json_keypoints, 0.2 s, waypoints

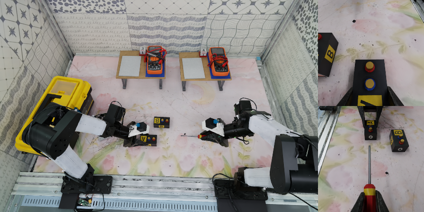R 190 -168 96, 2 82 -58, 100 -3 0, 16. L 199 84 30, -2 -82 -57, -100 2 1, 44. Camera -143 -3 863, 53 3 -85, 3 -100 -2
{"right": {"points": [187.6, -265.9, 165.4, 172.7, -167.6, 95.9, 208.3, -168.6, 96.0]}, "left": {"points": [202.2, 182.2, 98.3, 167.3, 84.7, 29.9, 231.3, 83.1, 29.4]}}

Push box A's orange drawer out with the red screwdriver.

{"right": {"points": [187.6, -265.9, 165.3, 180.4, -167.8, 95.8, 200.4, -168.4, 95.9]}, "left": {"points": [202.2, 182.2, 98.3, 189.3, 84.2, 29.7, 209.3, 83.7, 29.5]}}
